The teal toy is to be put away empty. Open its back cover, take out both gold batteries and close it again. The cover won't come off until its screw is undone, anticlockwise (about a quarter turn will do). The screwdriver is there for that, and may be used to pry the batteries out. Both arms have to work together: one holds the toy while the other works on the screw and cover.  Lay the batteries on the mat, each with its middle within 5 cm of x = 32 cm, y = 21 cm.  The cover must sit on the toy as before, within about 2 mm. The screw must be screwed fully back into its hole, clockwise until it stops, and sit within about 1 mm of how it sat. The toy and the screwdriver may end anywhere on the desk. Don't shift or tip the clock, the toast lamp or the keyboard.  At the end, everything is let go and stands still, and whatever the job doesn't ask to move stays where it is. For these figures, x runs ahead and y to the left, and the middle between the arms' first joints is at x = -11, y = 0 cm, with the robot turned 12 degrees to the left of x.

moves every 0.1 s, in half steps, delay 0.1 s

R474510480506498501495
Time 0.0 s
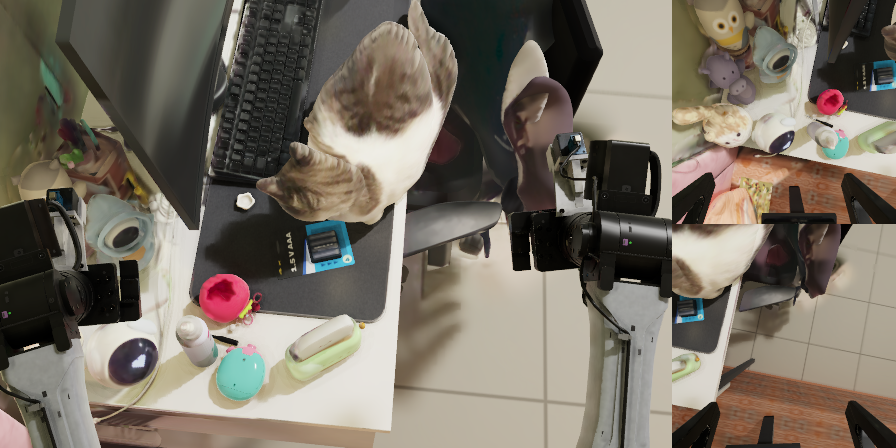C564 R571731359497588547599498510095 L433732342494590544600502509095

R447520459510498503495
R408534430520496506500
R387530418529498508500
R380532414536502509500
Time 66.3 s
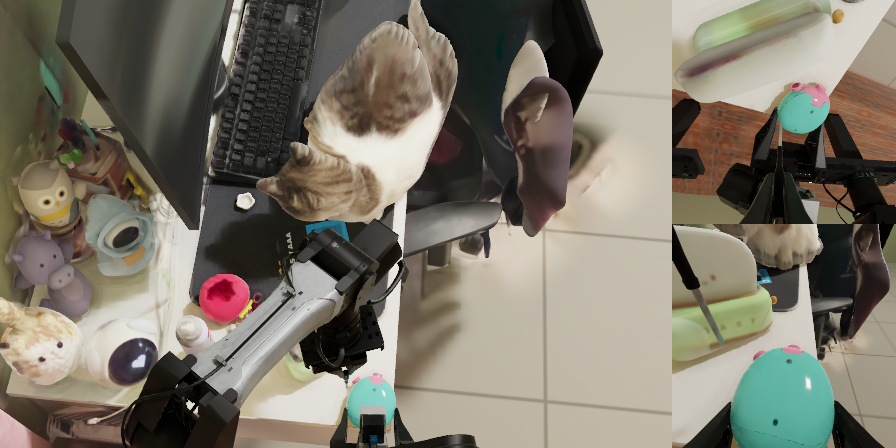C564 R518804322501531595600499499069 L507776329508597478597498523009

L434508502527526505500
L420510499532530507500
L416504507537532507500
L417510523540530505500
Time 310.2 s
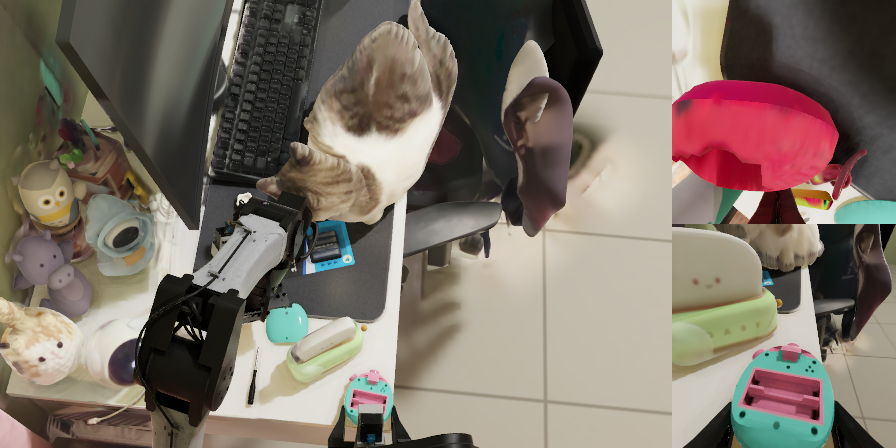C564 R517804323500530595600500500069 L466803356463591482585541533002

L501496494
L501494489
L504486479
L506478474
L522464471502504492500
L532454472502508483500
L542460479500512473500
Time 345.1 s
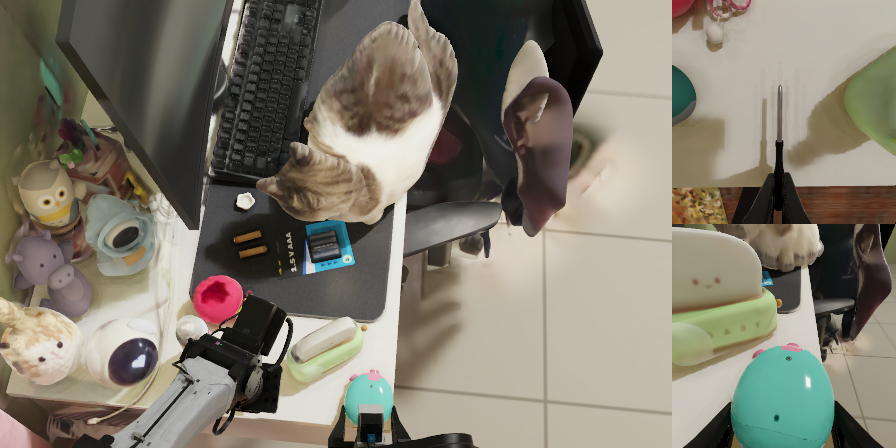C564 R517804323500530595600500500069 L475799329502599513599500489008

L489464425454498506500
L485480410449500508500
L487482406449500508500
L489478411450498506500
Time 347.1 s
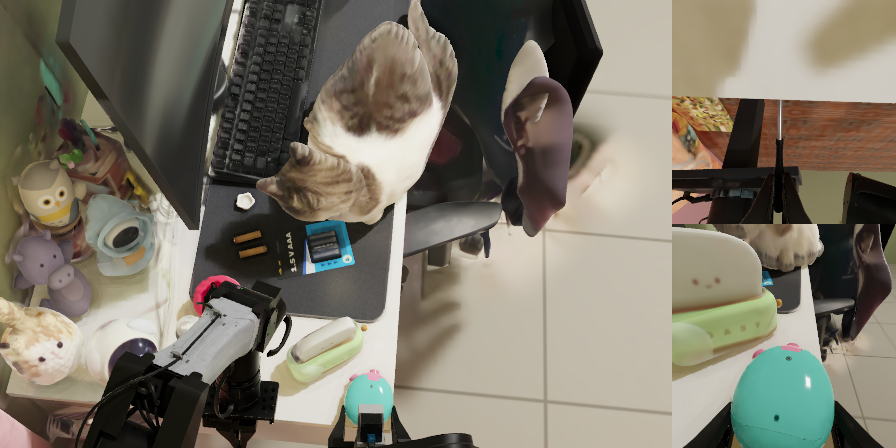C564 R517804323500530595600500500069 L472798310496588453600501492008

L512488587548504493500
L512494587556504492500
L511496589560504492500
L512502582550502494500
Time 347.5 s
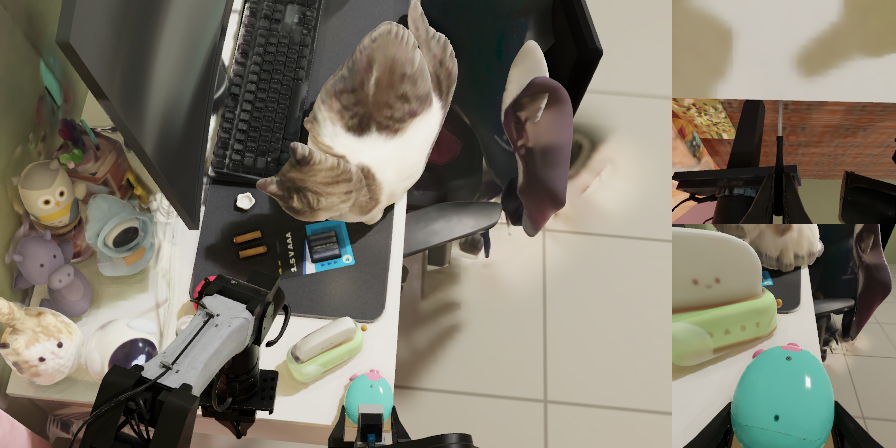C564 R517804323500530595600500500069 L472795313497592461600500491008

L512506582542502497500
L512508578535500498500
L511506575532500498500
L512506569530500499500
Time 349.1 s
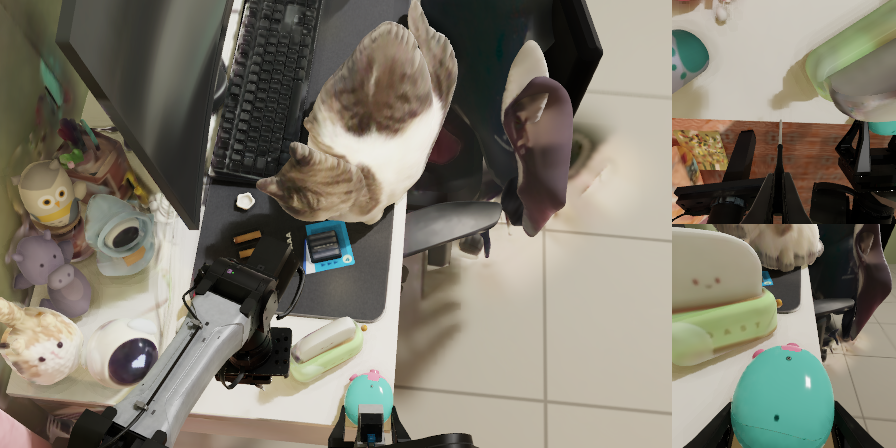C564 R517804323500530595600500500069 L481779327502599488600497496008

L567476474498470504500
L575480493502466501500
L579488504502468501500
L583498513502468501500
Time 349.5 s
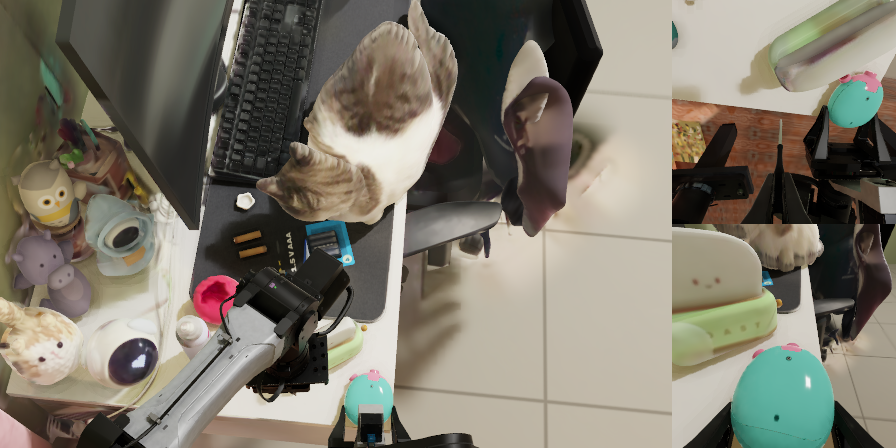C564 R517804323500530595600500500069 L493775324502600491600498505008

L582500519503468499500
L578500524504470497500
L560498519504476497500
L549500514504480497500
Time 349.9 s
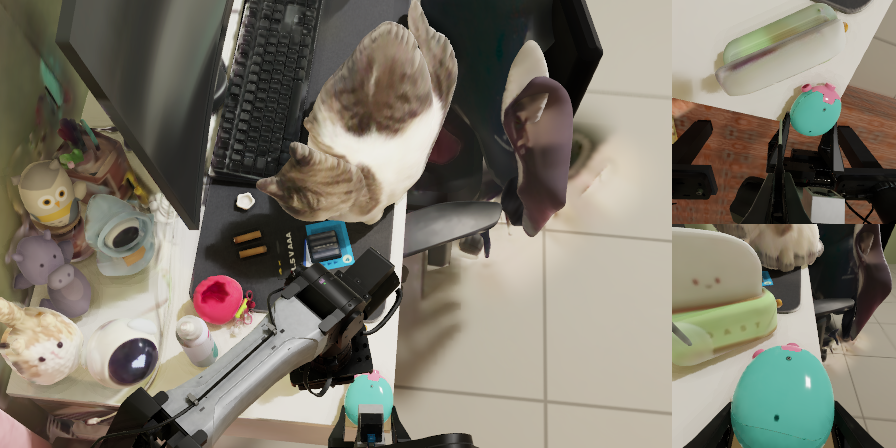C564 R517804323500530595600500500069 L505775327504600493598497517008

L542500510501482498500
L539500511501484498500
L535500511501488498500
L529500508500490500500
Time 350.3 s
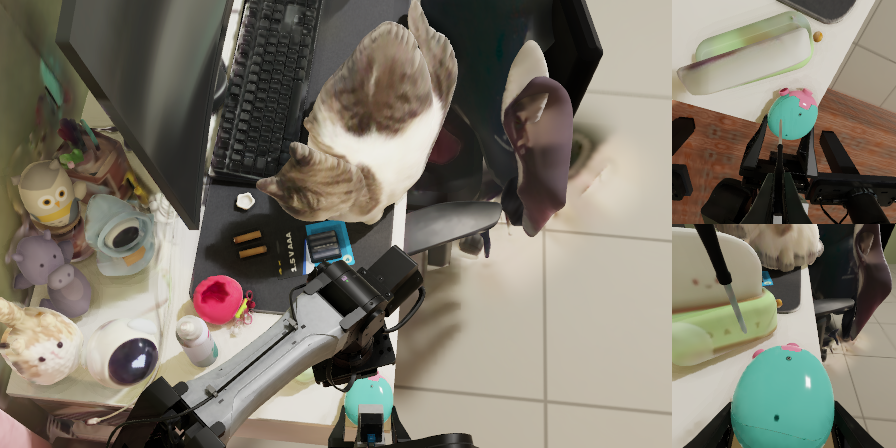C564 R517804323500530595600500500069 L512775329505600495597496524008

L524500506500492500500
L522500505500492500500
L520500506502492501500
L521500506502494501500
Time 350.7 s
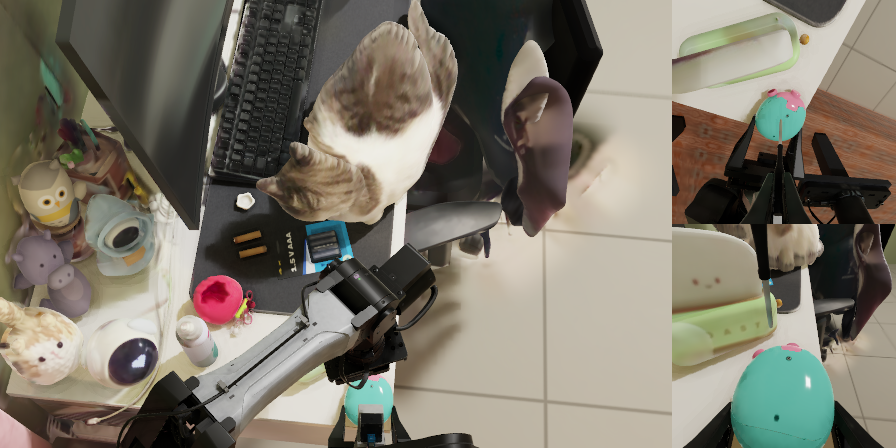C564 R517804323500530595600500500069 L515775330506600496596495528008

L520500506
L512502504
L505502503
hold
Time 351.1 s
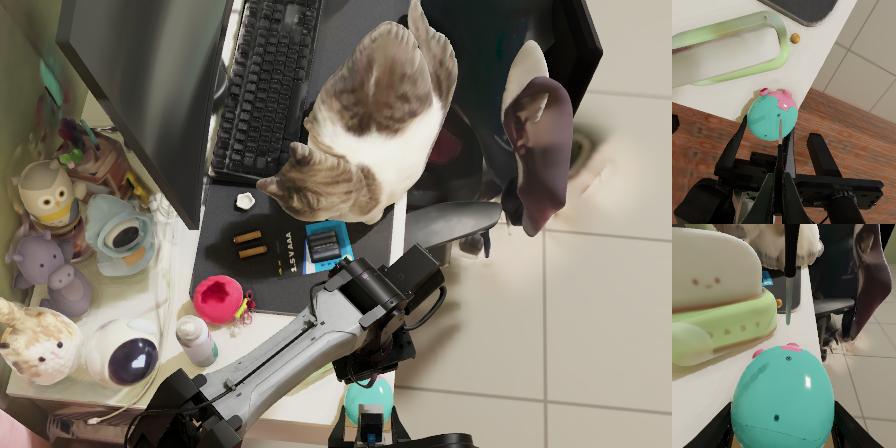C564 R517804323500530595600500500069 L518775330507600496595494529008

hold
hold
hold
hold
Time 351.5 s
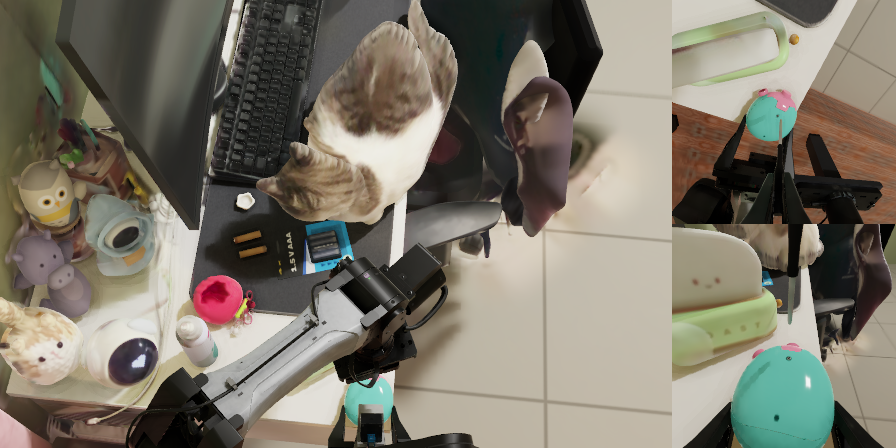C564 R517804323500530595600500500069 L518775331507600497595495530008

hold
hold
hold
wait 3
L497502501488496496490
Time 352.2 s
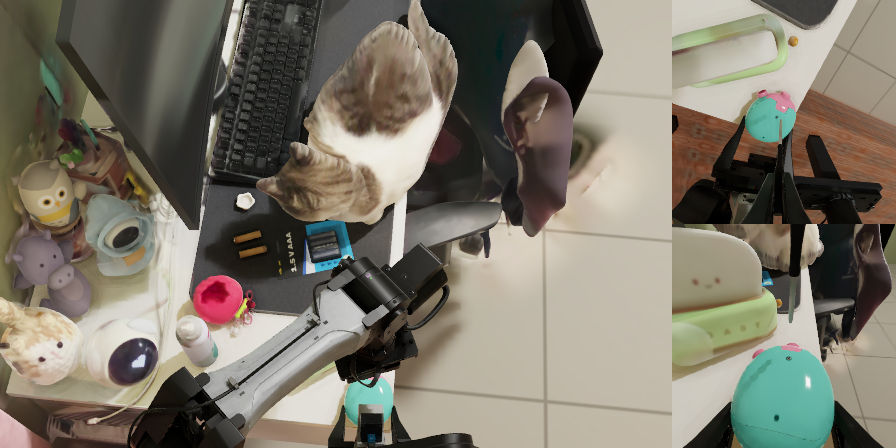C564 R517804323500530595600500500069 L518775331506600497595495530008

L498504504477494493492
L499508502468492488493
L497508501462492487493
L497508492470498489493
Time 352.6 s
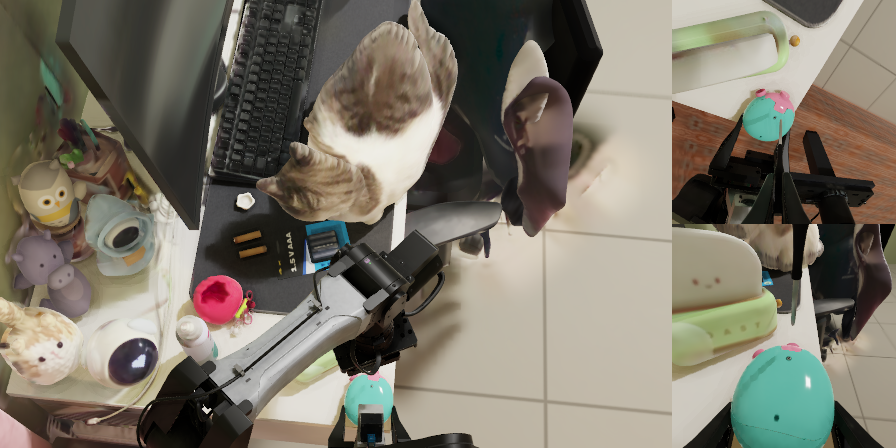C564 R517804323500530595600500500069 L518777333508599489594496534007

L500506487480502490493
L501502485488504492493
L500500487492502494493
L497500487493502496493
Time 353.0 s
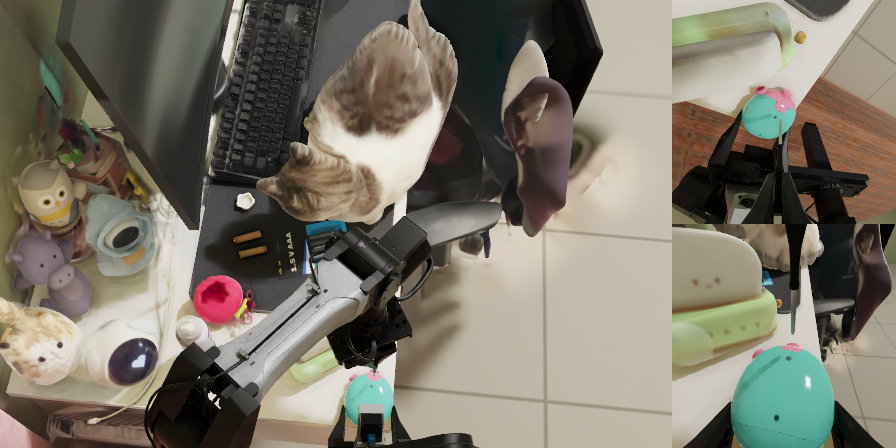C564 R517804323500530595600500500069 L518778333512598482593496536007

L497502487495502497493
L497502489495502497493
L497502489495502497493
L496502491495502497493
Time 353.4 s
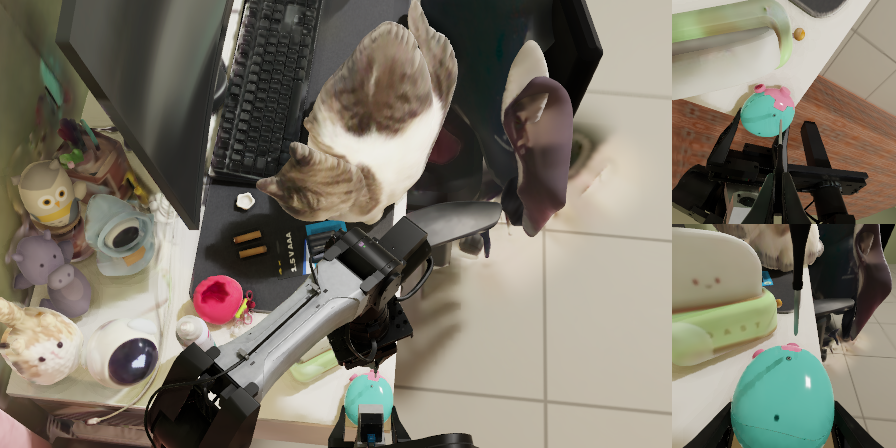C564 R517804323500530595600500500069 L518778333512597481593495536007

L496500491
L496498495
L496496498
L497494501
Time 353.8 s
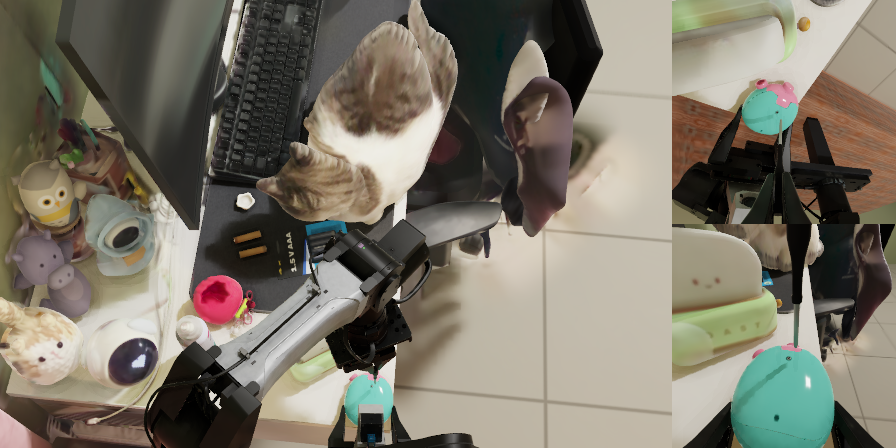C564 R517804323500530595600500500069 L518779331513597478593496535007

L499494502
L499494502
L500494500
L500496500
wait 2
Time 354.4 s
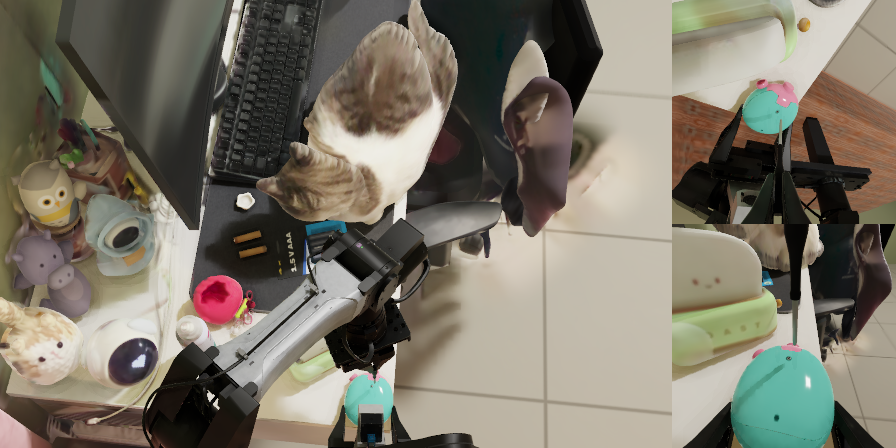C564 R517804323500530595600500500069 L518778331513597479593495535007

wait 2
L497504496499500502493
L496506491498502504493
L496510494
L499512497498500504493
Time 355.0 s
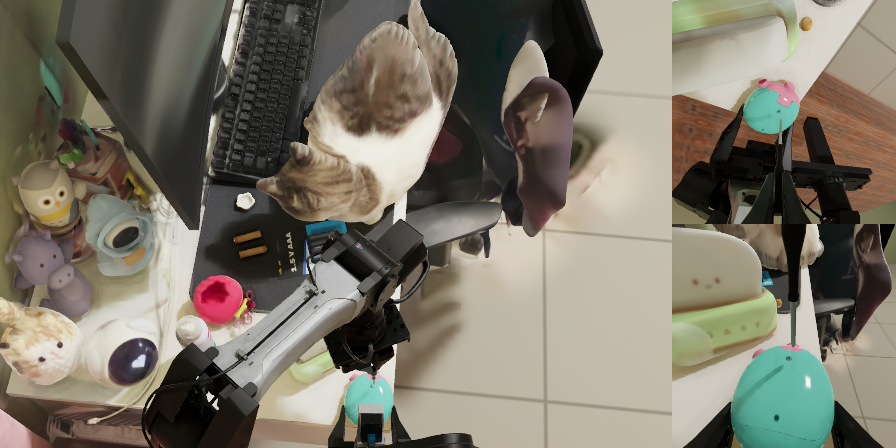C564 R517804323500530595600500500069 L517778331513597478593496535007

L498510504
L500512504
L500512504
L500512504
L500512504
L500512504
L500512504
L500510504
L501510503
L501510503
L501508503
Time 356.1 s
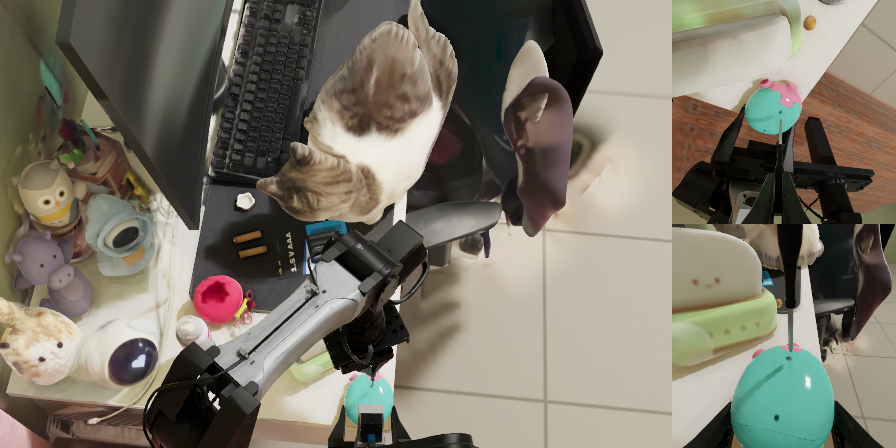C564 R517804323500530595600500500069 L517779331512597477593497535007

L501504503
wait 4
L501500503497498501493
L500502504
L500504504
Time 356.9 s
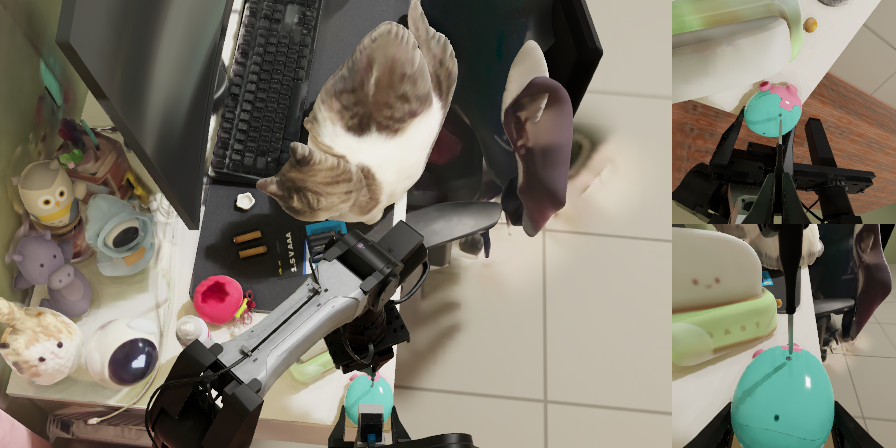C564 R517804323500530595600500500069 L517780331512597477593497536007

L501500503
L502498501500500500493
L502500501
L502502501499500502493
L502504501
L502506501
L502506501496500503493
L502506501
L502506501
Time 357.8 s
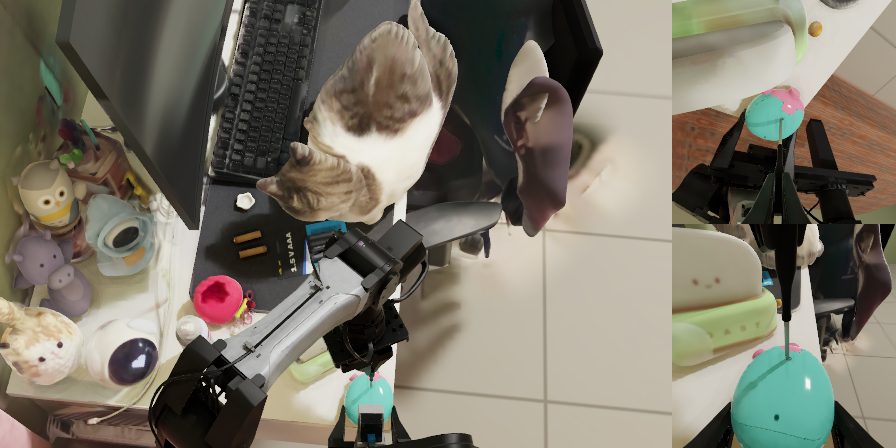C564 R517804323500530595600500500069 L517781332511596476593499536007

L503506499
L501506498
L500506500
L501506498
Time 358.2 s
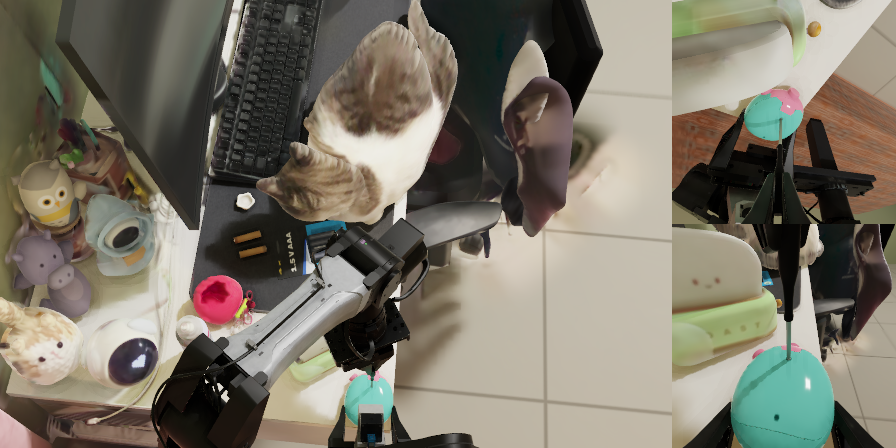C564 R517804323500530595600500499069 L517781332511596475593499536007

L501506498
L498506499
L498506499
L498504499
L498504499
L498504499
L498504499
L500504500500518500493
L500504500500536500493
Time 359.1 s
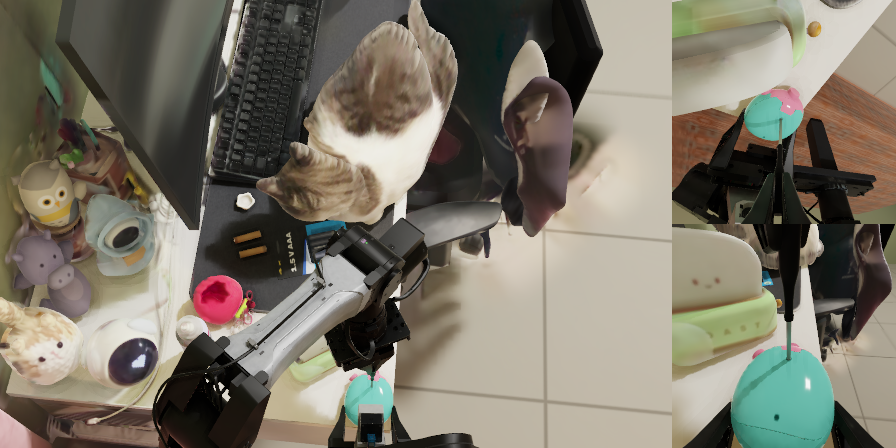C564 R517804323501530595600500499069 L517781332510596475593499536007

L502504501499562502493
L502504501502582501493
L502504501504596502493
L501504498504604500493
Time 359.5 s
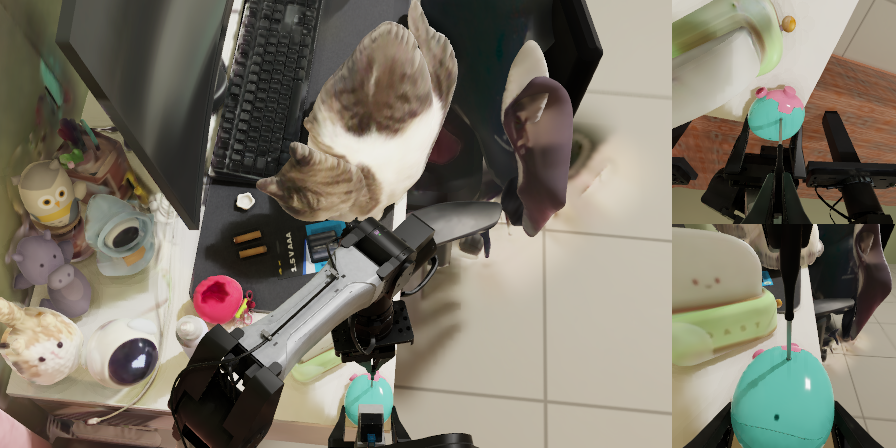C564 R517804323501530595600500499069 L518781332503596471599500510007

L501504498503606499493
L500504500503608499493
L500504500501608498493
L501506498501608498493
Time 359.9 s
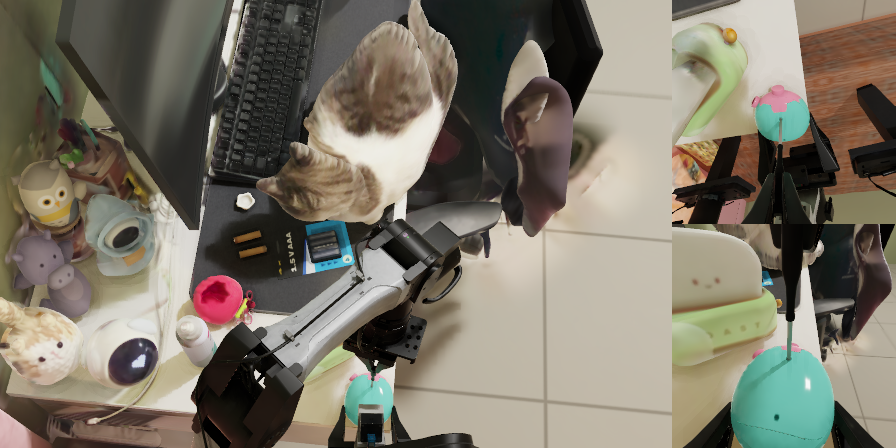C564 R517804323501530595600500499069 L519781332490596474592500461007

L501506498500608500493
L501506498500608500493
L501506498499608502493
L501506498497608501493
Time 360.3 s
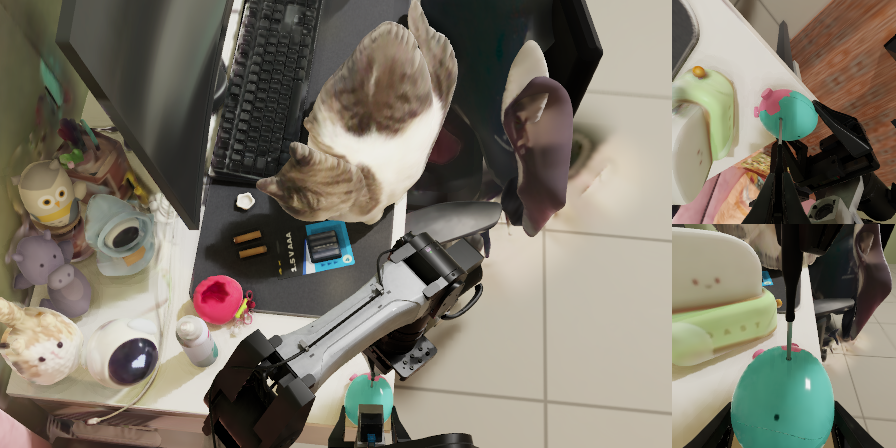C564 R517804323501530595600500499069 L520781331479596484561500421007

L498506499497594501493
L498506499497578501493
L497506501498552499493
L497506501498530499493
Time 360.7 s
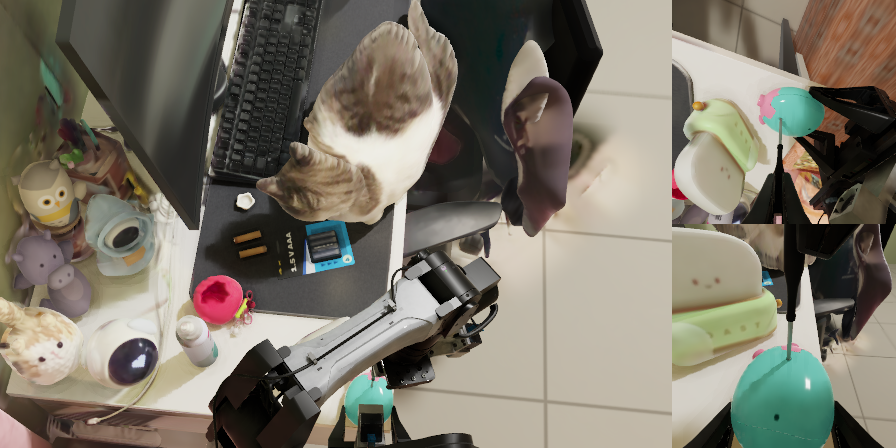C564 R517804323501530595600500499069 L520781331473596494521499402007

L497502501498516499493
L498496499499508497493
L498490499
L498484499
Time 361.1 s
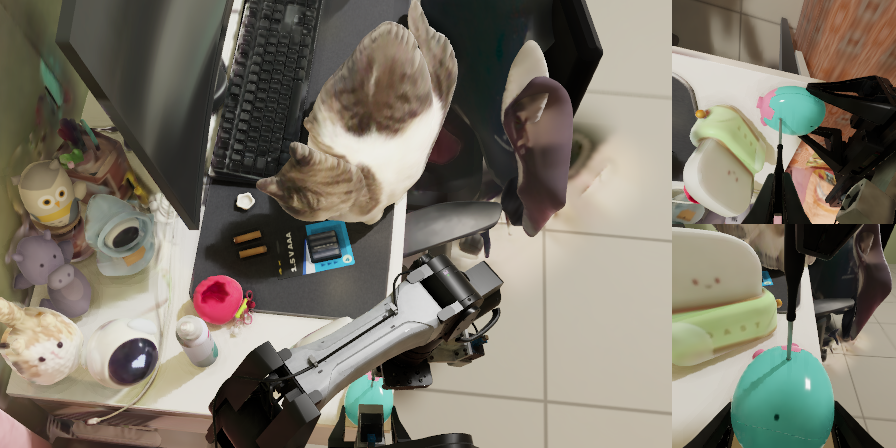C564 R517804323501530595600500499069 L520781331473596495512499401007

L499484497
L499484497
L498484499
L498486499
L498486499
L499486497
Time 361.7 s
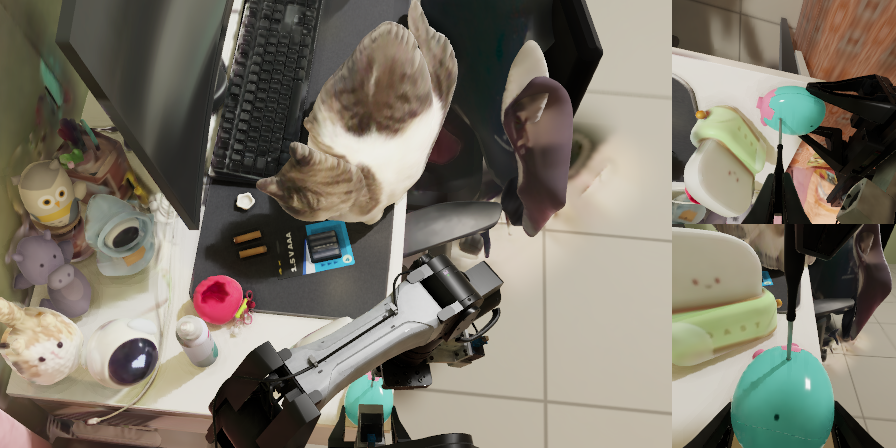C564 R517804323501530595600500499069 L520781331473596495511498401007

L499486497
L499486497
L498486499
L498486499
L499488497
L500488500
L504490502
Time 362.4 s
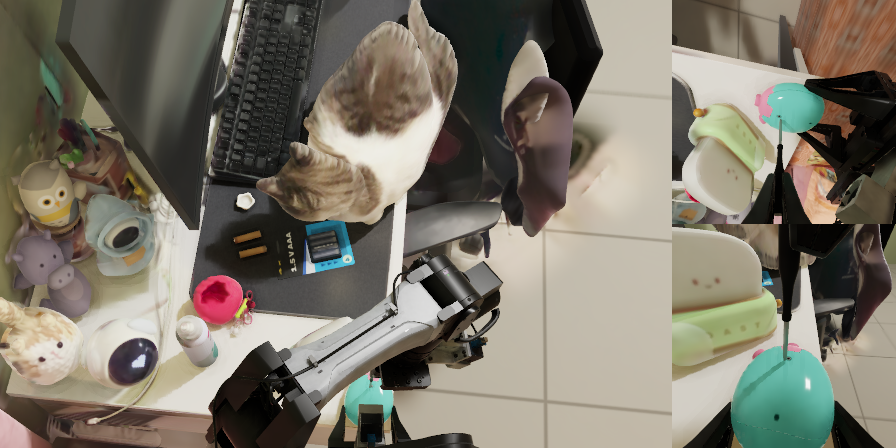C564 R517804323501530595600500499069 L520781330472596495511498401007

L504492502
L504496502
hold
hold
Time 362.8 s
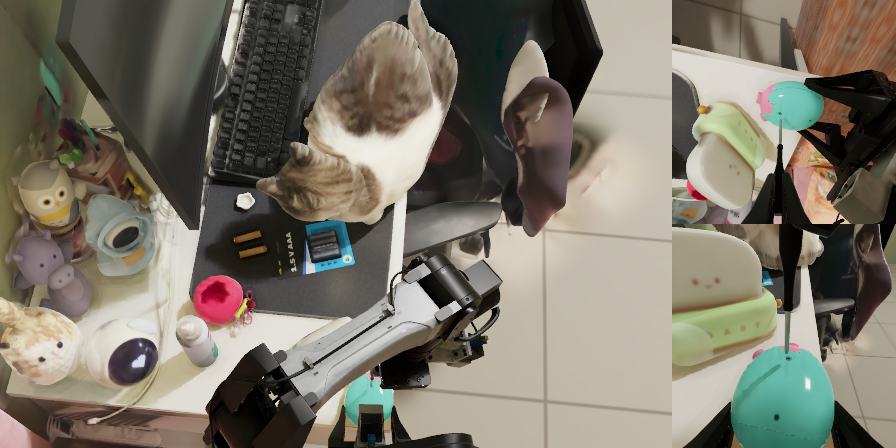C564 R517804323501530595600500499069 L520780330473596496511498401007

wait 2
L490496497502490501509
L481492493502480501500
L467486485501468498500
L453484478500458500500
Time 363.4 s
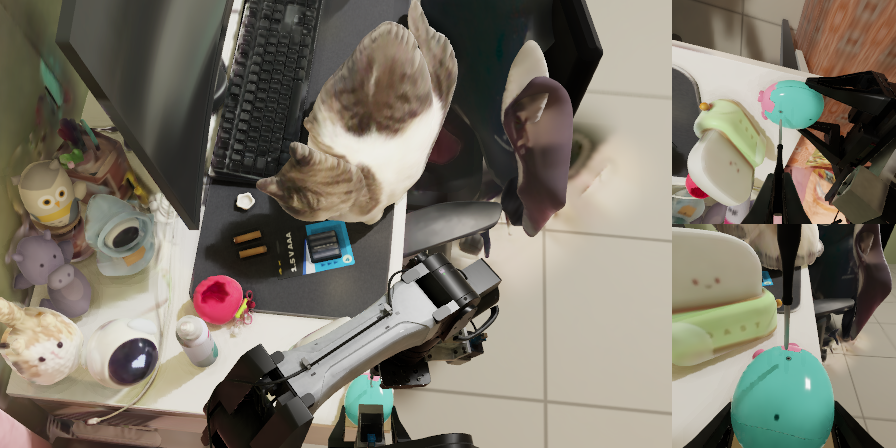C564 R517804323501530595600500499069 L519778330474596496514500401008

L451490477500452500500
L456496480503450499500
L461504480503448499500
L463508484504448497500
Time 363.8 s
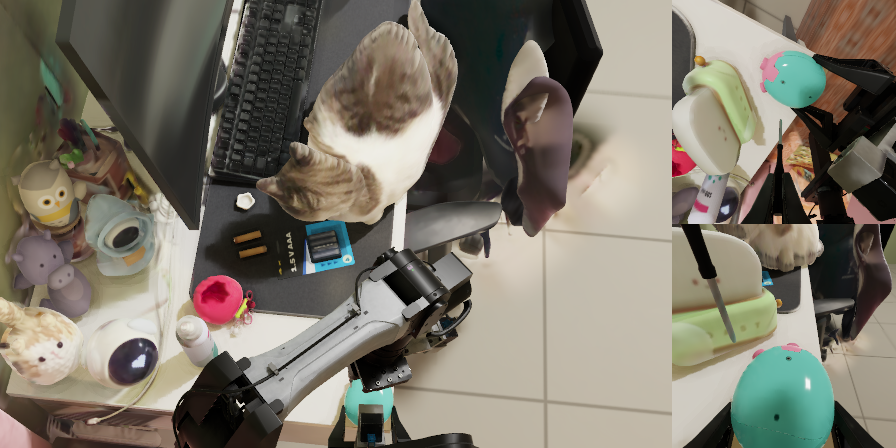C564 R517804323501530595600500499069 L511775328476597492535501406008

L469508486505448498500
L470508489506446496500
L470508489506446496500
L468508488505446498500
